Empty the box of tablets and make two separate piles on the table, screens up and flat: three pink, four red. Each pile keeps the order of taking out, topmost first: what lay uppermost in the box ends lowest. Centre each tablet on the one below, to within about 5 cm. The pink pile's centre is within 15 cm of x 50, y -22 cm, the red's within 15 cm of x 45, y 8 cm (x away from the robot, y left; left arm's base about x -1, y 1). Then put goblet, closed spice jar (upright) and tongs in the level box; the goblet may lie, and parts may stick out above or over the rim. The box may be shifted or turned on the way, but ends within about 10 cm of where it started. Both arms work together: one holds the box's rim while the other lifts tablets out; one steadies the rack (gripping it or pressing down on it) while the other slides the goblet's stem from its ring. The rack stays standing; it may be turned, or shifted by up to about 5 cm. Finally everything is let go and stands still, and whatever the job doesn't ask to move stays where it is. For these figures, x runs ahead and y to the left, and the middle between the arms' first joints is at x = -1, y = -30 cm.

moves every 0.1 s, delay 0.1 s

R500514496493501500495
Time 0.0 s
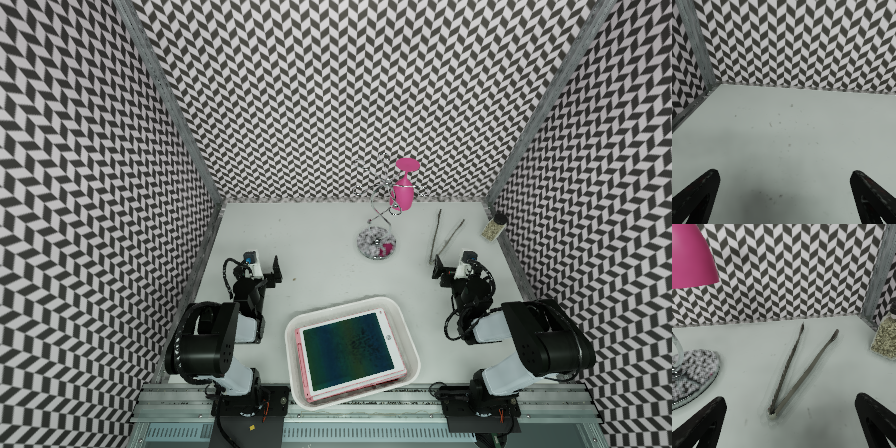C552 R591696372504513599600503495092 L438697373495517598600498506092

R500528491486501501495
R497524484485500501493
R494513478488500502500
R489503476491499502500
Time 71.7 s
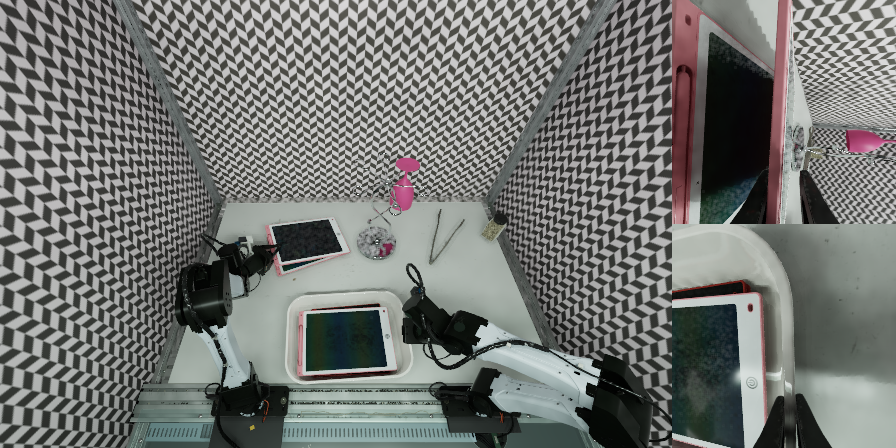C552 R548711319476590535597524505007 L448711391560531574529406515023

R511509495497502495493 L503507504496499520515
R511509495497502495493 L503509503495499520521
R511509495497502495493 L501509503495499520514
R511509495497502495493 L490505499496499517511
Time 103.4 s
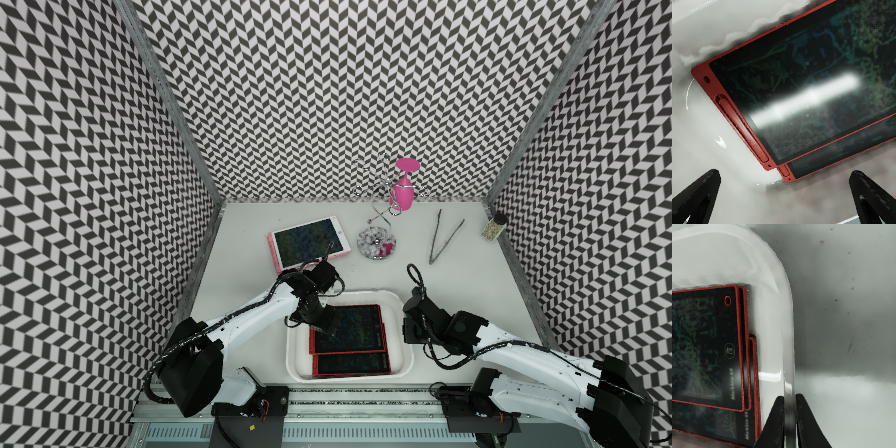C552 R549711320477590536597524504008 L487706320517599497591483463091

R507507495497500497493 L494502494497500503500
R507507495497500497493 L497501496
R507507495497500497493 L499501498
R507507495497500497493
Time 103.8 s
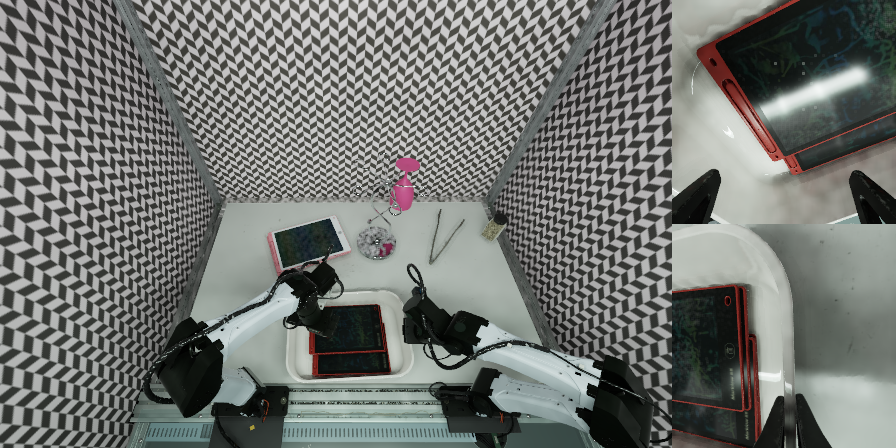C552 R549711320477590536597524504008 L485706318512599494592487463091

R507507495497500497493
R507507495497500497493
R507507495497500497493
R507507495497500497493
R507507495497500497493
R507507495497500497493
R507507495497500497493
R507507495497500497493
R507507495497500497493 L503510501
R507507495497500497493 L504519501
R507507495497500497493 L503518501
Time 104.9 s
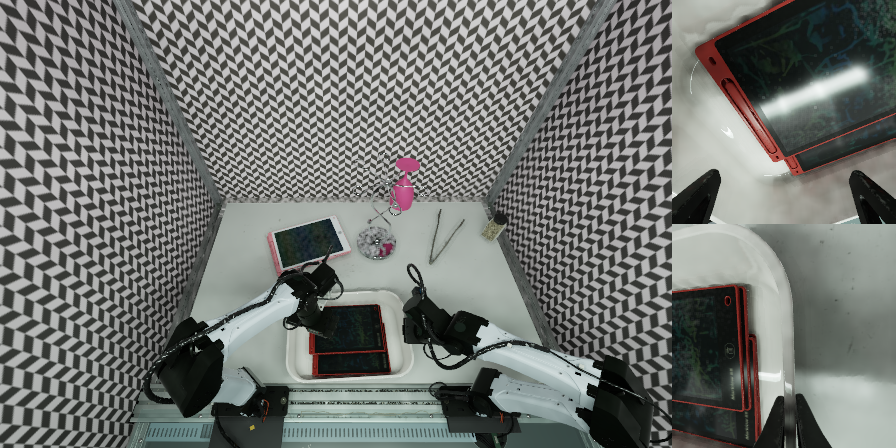C552 R549711320477590536597524504008 L484708317512599494592487463091

R507507495497500497493 L504519502
R507507495497500497493 L505518504
R507507495497500497493 L505519503
R507507495497500497493 L504515502
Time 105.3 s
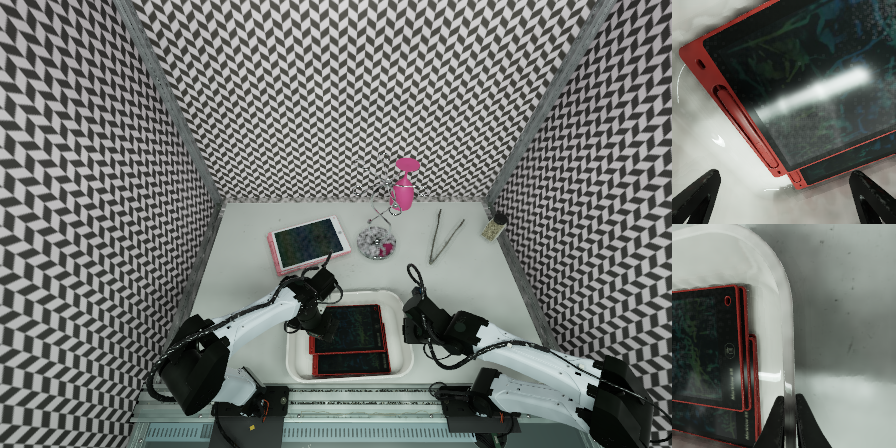C552 R549711320477590536597524504008 L484713317512599494592487463091

R507507495497500497493 L504512502
R507507495497500497493 L504511502
R507507495497500497493 L503512501
R507507495497500497493 L502513500
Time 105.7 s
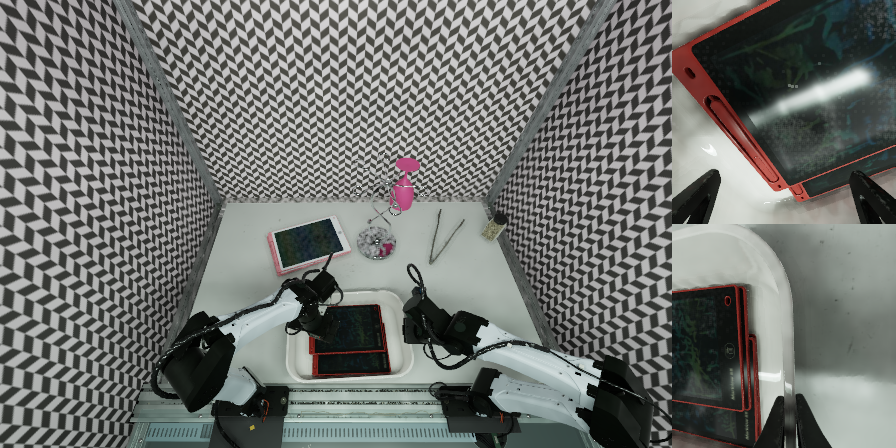C552 R549711320477590536597524504008 L485716318513599495592486463091

R507507495497500497493 L502513500
R507507495497500497493 L502511500
R507507495497500497493 L502508501
R507507495497500497493 L502506500
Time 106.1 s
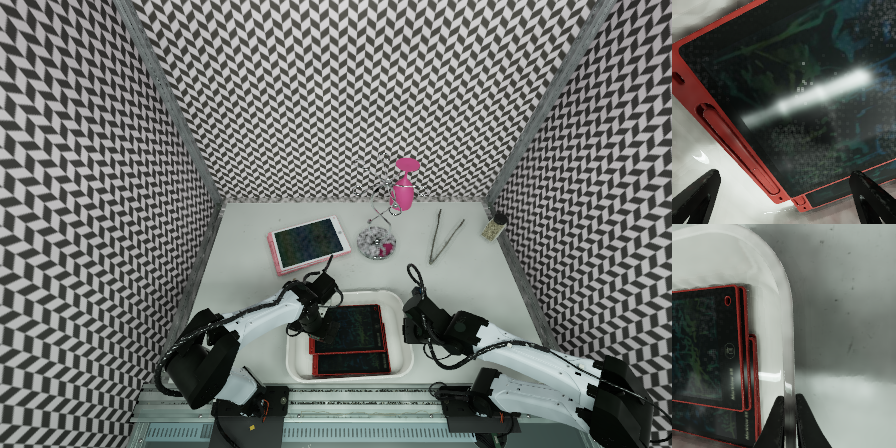C552 R549711320477590536597524504008 L485719318513599495592486463091

R507507495497500497493 L502505500
R507507495497500497493 L501504499
R507507495497500497493 L501504499
R507507495497500497493 L501504499
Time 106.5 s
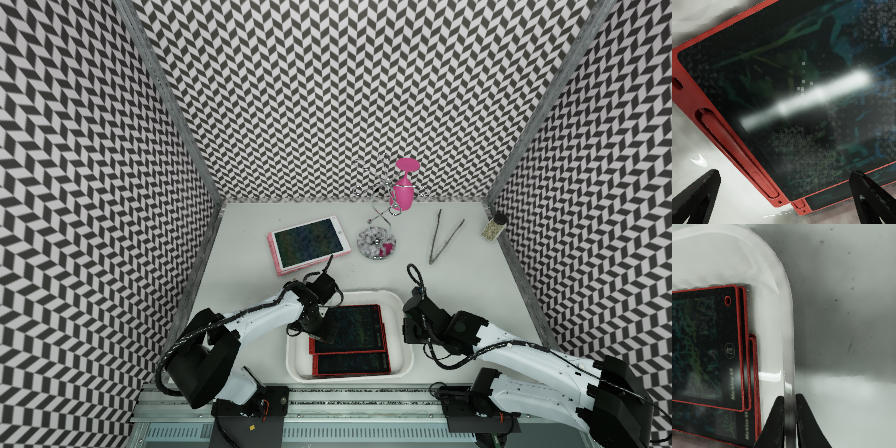C552 R549711320477590536597524504008 L485719318513599495592486463091

R507507495497500497493 L501504499
R507507495497500497493
R507507495497500497493
R507507495497500497493
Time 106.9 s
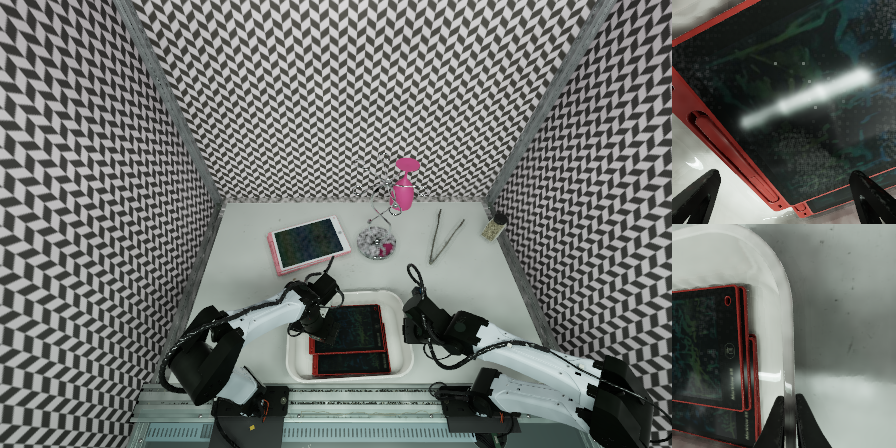C552 R549711320477590536597524504008 L485720318512599494592487463091

R507507495497500497493
R507507495497500497493
R507507495497500497493
R507507495497500497493
R507507495497500497493 L502500500
R507507495497500497493 L504499500
R507507495497500497493 L505499501
R507507495497500497493 L506499502
R507507495497500497493 L508498504
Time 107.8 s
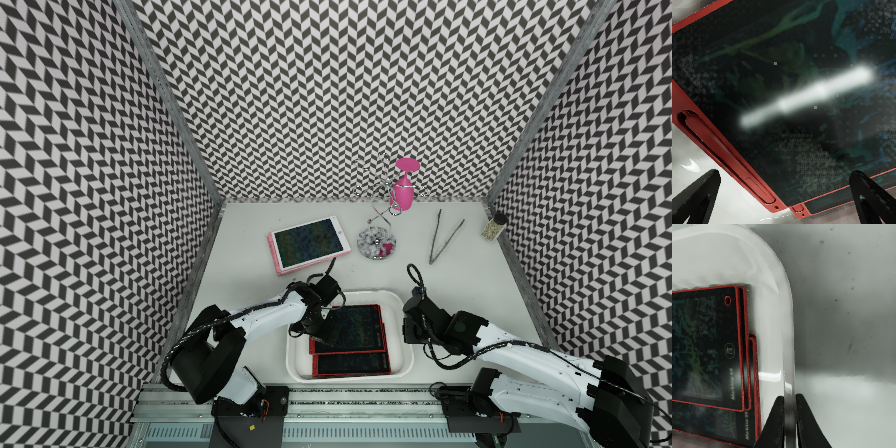C552 R549711320477590536597524504008 L486721317511599493592487463091

R507507495497500497493 L510496505
R507507495497500497493 L511495505
R507507495497500497493 L511495505
R507507495497500497493 L512495505
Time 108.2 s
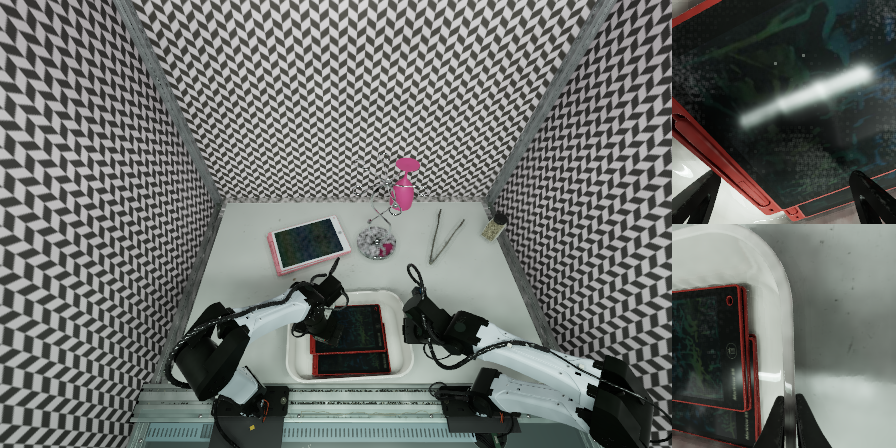C552 R549711320477590536597524504008 L488721317511599493592487463091

R507507495497500497493 L513496505
R507507495497500497493 L515496505
R507507495497500497493 L516496505
R507507495497500497493 L517497505
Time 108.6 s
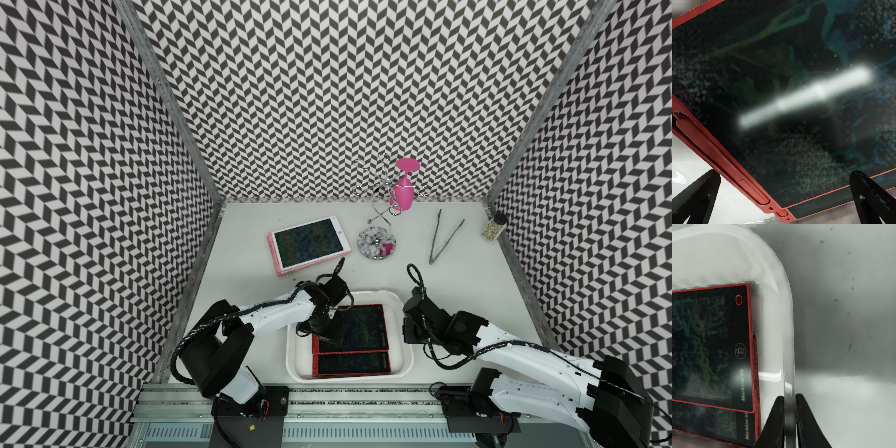C552 R549711320477590536597524504008 L491721317510599493592488463091

R507507495497500497493 L516497503
R507507495497500497493 L515497501
R507507495497500497493 L515497500
R507507495497500497493 L515497499
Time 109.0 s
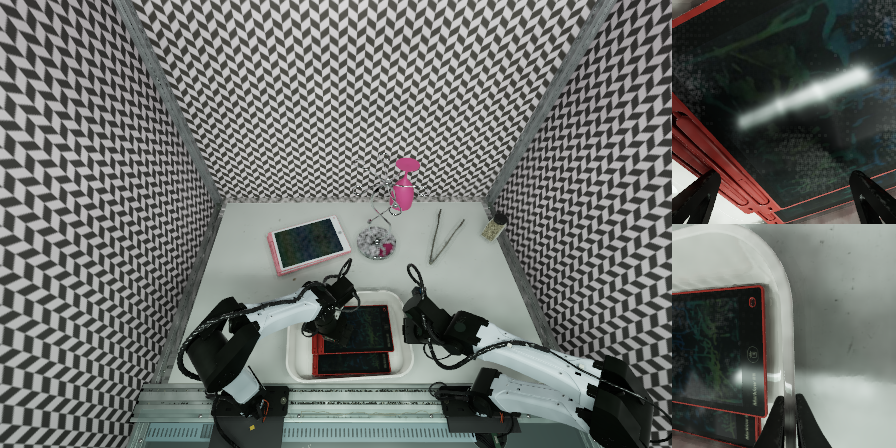C552 R549711320477590536597524504008 L494721317510599493592488463091

R507507495497500497493 L514497500
R507507495497500497493 L514496500
R507507495497500497493 L512496501
R507507495497500497493 L514496500
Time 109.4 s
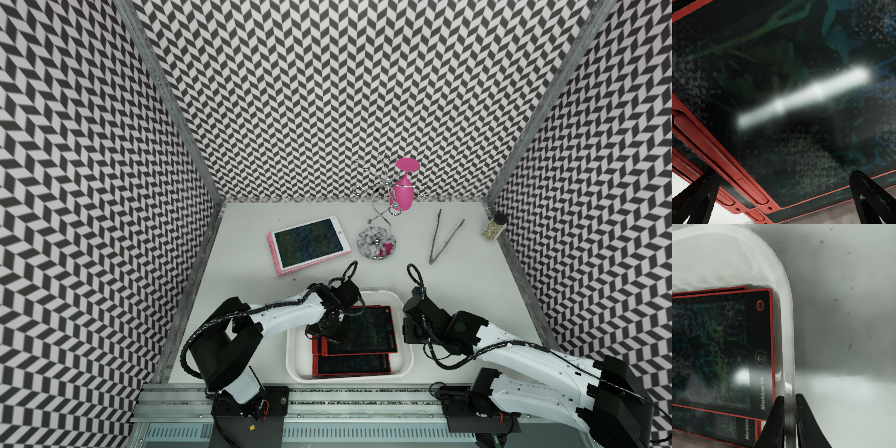C552 R549711320477590536597524504008 L496721315509599493592489463091

R507507495497500497493 L516496501502500497500
R507507495497500497493 L517496502502501497500
R507507495497500497493 L516496503502501496500
R507507495497500497493 L515495505502501495500
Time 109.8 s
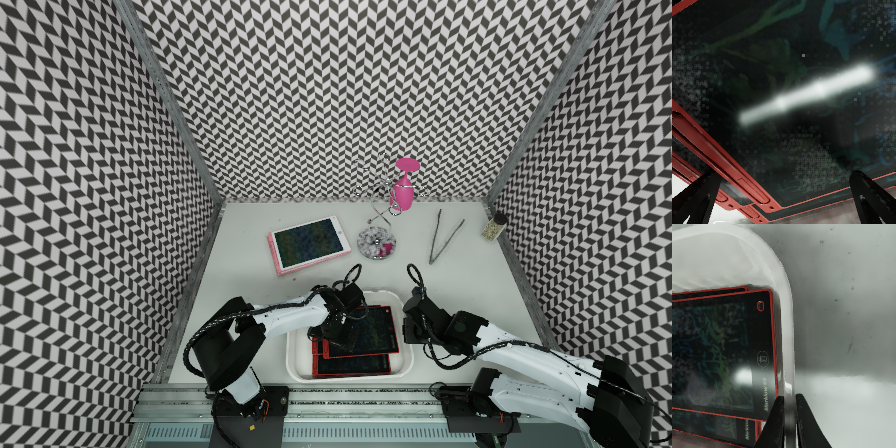C552 R549711320477590536597524504008 L497721313507600493593491464091

R507507495497500497493 L515495506502501494500
R507507495497500497493 L514495506502501494500
R507507495497500497493 L514495506502501494500
R507507495497500497493 L514495506502501494500
R507507495497500496493 L514495506502501494500
R507507495497500496493 L514495506502501494500
R507507495497500497493 L513495506502501494500
R507507494497499497493 L511496506502501495500
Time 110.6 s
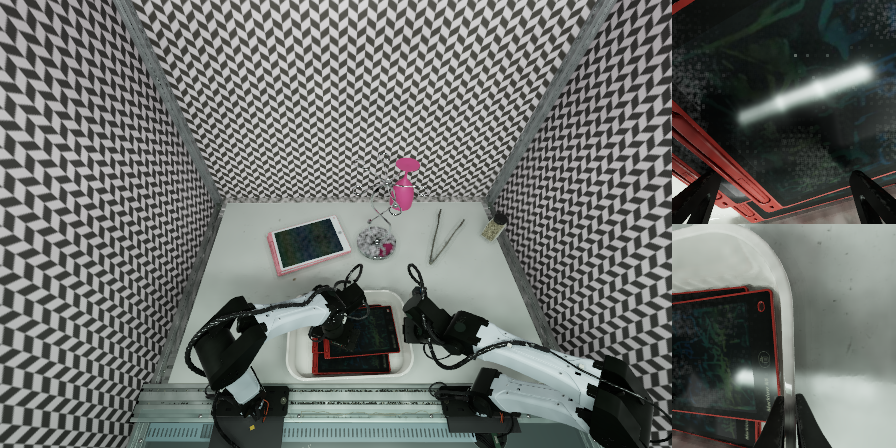C552 R549711320477590536597524502008 L498721313507599492593491464091

R506507494497498497493 L509497505503501496500
R505507493496497497493 L508497505503501497500
R505507492496496496493 L506498504502501497500
R504507492496496497493 L505498504502500498500
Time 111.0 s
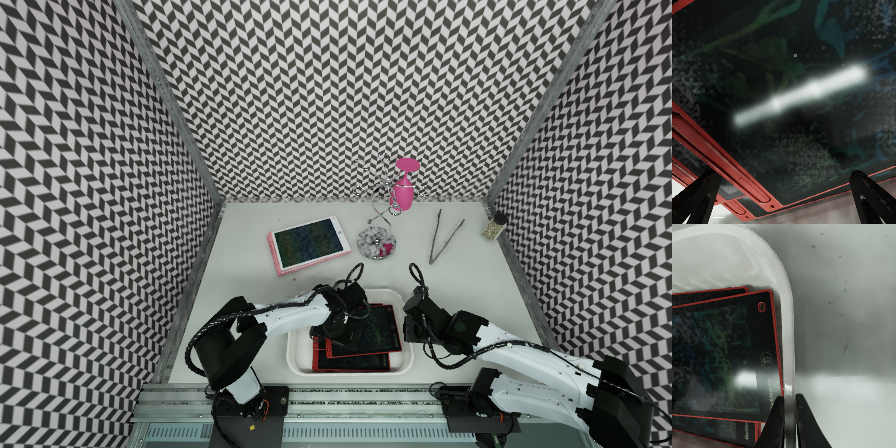C552 R549711320478590537597524500008 L499721314509599493593489464091

R504506492496496497493 L505498504502500498500
R504506492496496497493 L505498504502500498500
R504507492496496497493 L505498504
R504507491496496497493 L505498503
R504506491496496497493 L504499503
R503506491496495497493 L504499502
R503507491496495497493 L504499502
R503507491496495497493 L503499501
R503507491496495497493 L503499501
R503507491496495497493 L503499501
R503507491496495497493 L503499501
R503506491496495497493 L503499501
R503506491496495497493 L503499500
R502506491496495497493 L503499500
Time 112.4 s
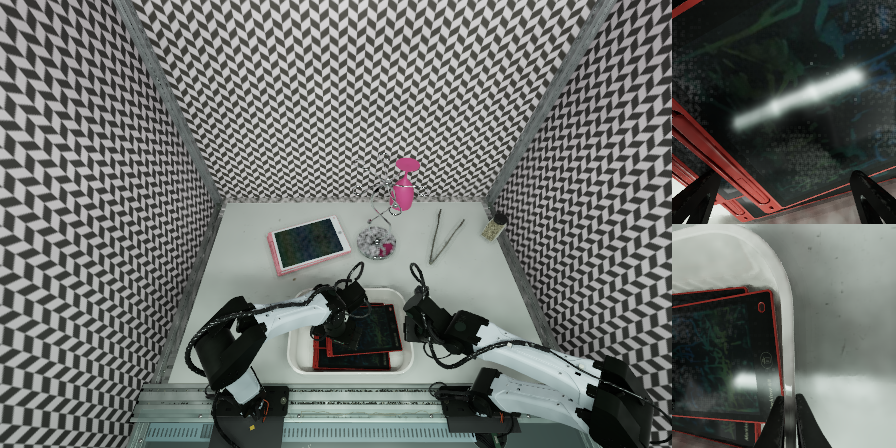C552 R550711321479590538597523499008 L500720315509599494593489464091

R502507491496495497493 L503499500
R503507491496495497493 L503499500
R503506491496495497493 L503499500
R503506491496495497493 L503499500
R503506491496495497493 L505500500
R503506491496495497493 L508501500
R502506491496495497493 L510501500
R502506491496495497493 L511501500
R501506491496495498493 L510500498
R501506490496494498493 L510499498499501497500
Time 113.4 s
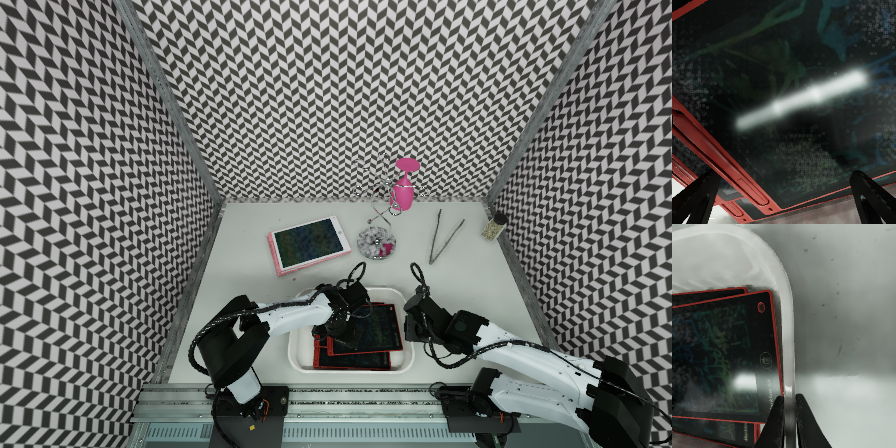C552 R551711321480590538597523498008 L501721315508600495593491464092

R500506490496494498493 L509499497499501497500
R500506490496494498493 L509499497498501497500
R500507490496494498493 L509499497498501497500
R500506490496494498493 L508499497498501497500
R499506490496494498493 L508499496498501497500
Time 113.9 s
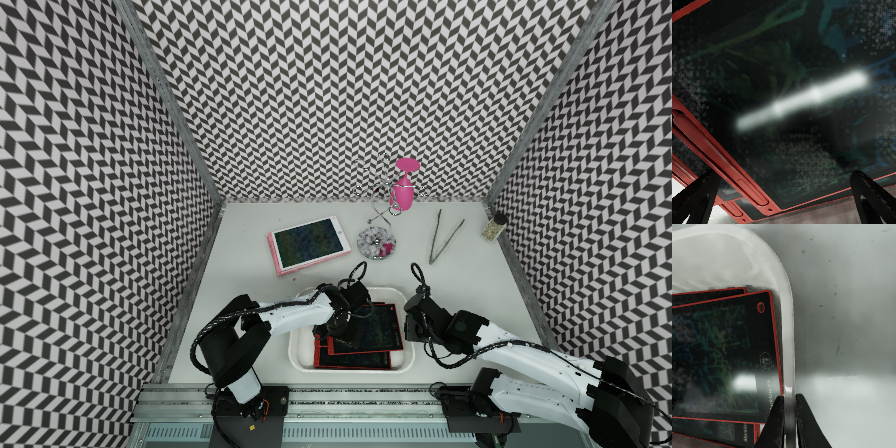C552 R551711321480590538597522498008 L501721316508600496593491464092

R499506490496494498493 L508499496498501497500
R499506490496494498493 L508499496498501497500
R499506490496494498493 L508499496498501497500
R499506490496494498493 L508499496498501497500
R499506490496494498493 L508499496498501497500
R499506490496494498493 L508499496498501497500
R499506490496494498493 L510498494497501496500
R499506490496494498493 L512497492495501495500
R499506490496494498493 L515493495497500494500
R499506490496493498493 L518490499499499494500
R499506490496493498493 L521486505505497492500
R499506490495493499493 L523483510510496491500
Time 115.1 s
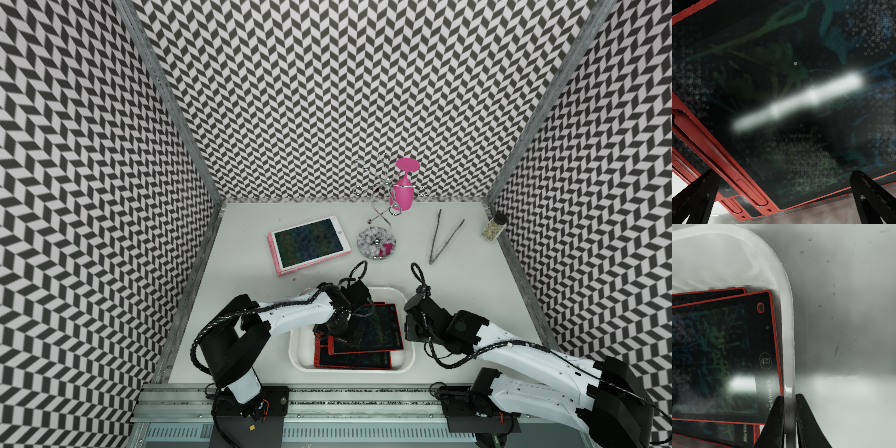C552 R551711321481590539598522497008 L501720316507600496593492465092

R498506490495493499493 L523480511517495489500
R498506490495493499493 L525475513522495487500
R497506489496493499493 L524472511525496484500
R495506489495492499492 L524475508526496482500
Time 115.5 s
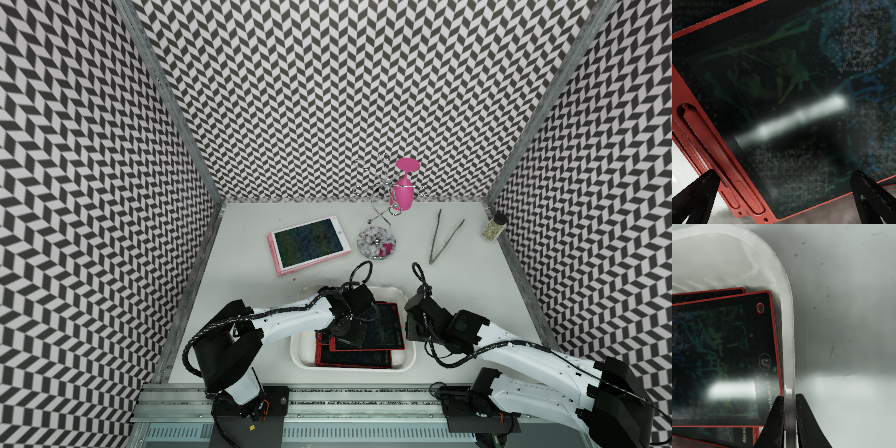C552 R552711322482590539598521496008 L503716318508599511594496467092

R495506489495492500492 L523478507526496482500
R494506489495491500492 L521479507525496482500
R494506489495491500492 L521479507525496481500
R494506488495491500492 L520478507525496480500
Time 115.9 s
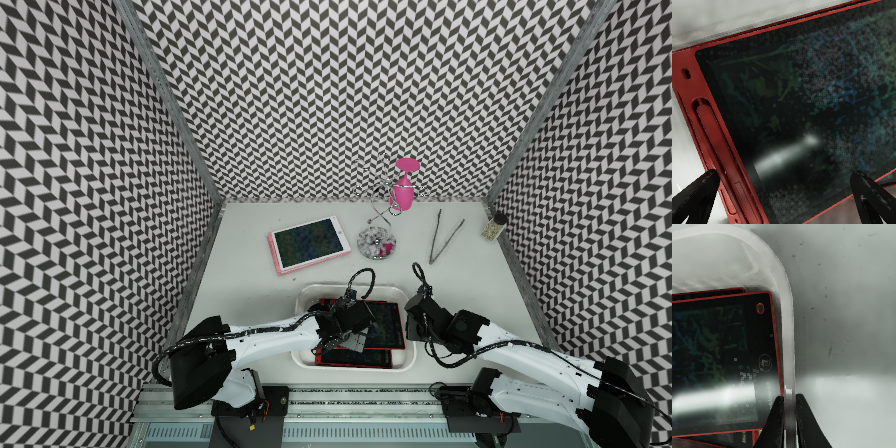C552 R553711322483590539598521495008 L504711318515593535594497467092

R494506489495491500492 L520478506524494478500
R494506489495491500492 L519478505522492477500
R494506488495491500492 L517482501516490476500
R494506488495491500492 L514486497511489476500
